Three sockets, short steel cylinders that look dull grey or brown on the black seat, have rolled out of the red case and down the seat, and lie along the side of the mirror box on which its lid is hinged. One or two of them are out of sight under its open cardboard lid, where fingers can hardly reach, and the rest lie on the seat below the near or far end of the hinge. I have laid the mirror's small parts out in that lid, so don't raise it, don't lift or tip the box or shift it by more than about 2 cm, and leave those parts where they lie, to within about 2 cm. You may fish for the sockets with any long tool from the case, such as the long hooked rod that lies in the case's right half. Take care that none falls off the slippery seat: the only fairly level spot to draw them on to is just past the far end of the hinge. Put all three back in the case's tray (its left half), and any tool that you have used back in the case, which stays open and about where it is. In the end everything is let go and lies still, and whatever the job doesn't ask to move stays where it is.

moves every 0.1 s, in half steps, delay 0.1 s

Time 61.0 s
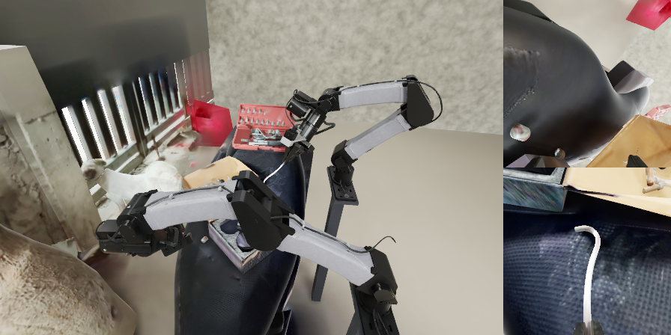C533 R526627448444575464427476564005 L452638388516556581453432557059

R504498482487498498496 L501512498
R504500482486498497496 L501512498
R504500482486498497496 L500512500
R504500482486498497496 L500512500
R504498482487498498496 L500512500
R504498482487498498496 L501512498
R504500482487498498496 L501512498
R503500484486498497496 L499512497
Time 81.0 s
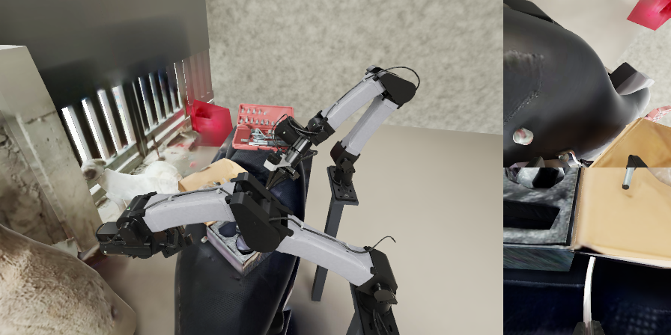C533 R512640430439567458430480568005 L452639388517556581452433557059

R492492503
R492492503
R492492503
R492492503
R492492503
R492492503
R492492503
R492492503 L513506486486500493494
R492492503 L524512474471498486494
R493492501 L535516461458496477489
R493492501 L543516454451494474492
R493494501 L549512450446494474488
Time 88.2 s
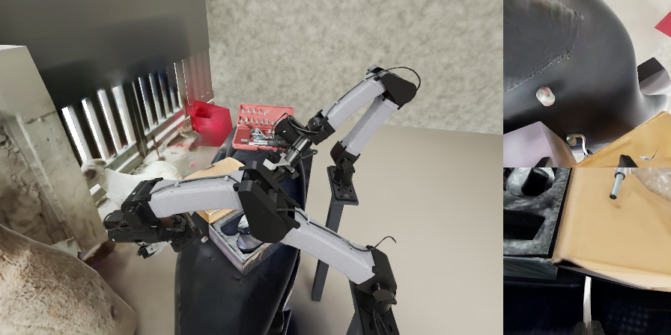C533 R511639431438567459431478569005 L459636387524566571444450566047

L466536497504502511500
L470538494502502510500
L471538495502500510500
L477538493501500507500
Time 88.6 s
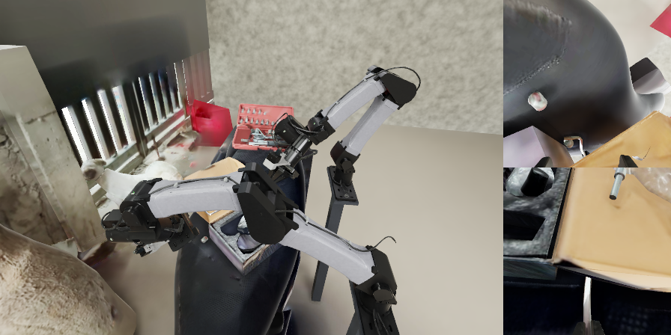C533 R511639431438567459431478569005 L457636387523566572445447565047

L477538493501500507500
L477536493501500507500
L477536493501500507500
L477538493501500507500
L477538493501500507500
L477538493501500507500
L477538493501500507500
L478538491501500507500
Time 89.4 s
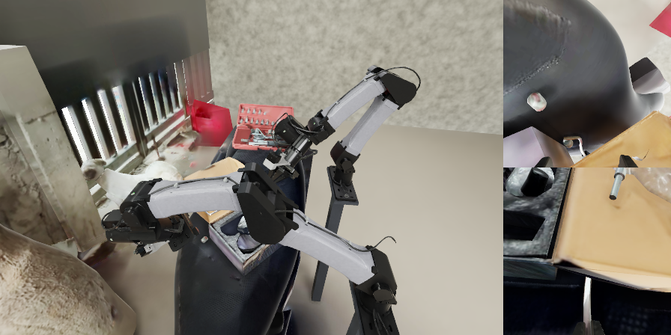C533 R511639431438567459431478569005 L458636387523565572445447565047

L481536493
L485528495
L490518497
L492516498
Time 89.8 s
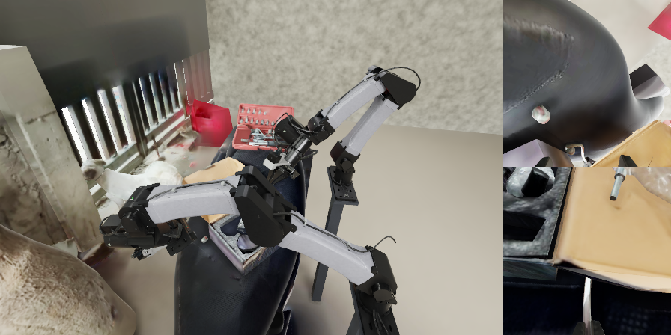C533 R511639431438566459431478569005 L456639386521565573446446564047

L492516498
L492516498
L492516498
L492518498
L494514499
L494508499
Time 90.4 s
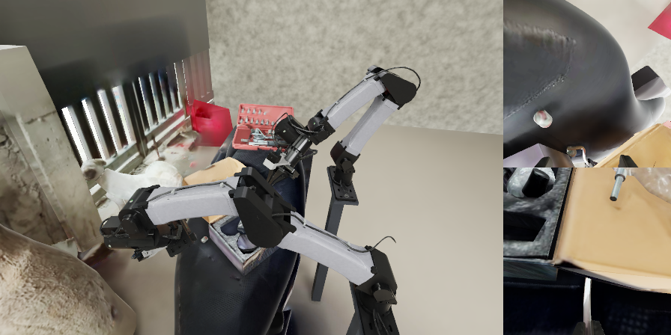C533 R511639431438566458431478569005 L455640386521565573446446564047

L494502499
L496502500
L496502500
R505500504501502498496 L496502498
R510496507 L496502498
R515496510502502496496 L496502500
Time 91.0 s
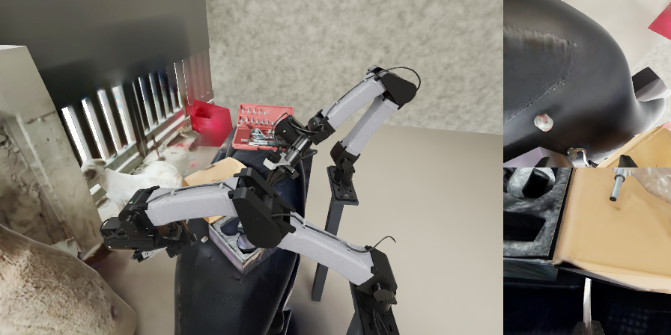C533 R511639431437566458431478569005 L455641387521565573446446564047

R522498511503504495496 L496502500
R527508513503504490496 L496502498
R531512513504504487496 L496502498
R534516517504504487496 L496502498
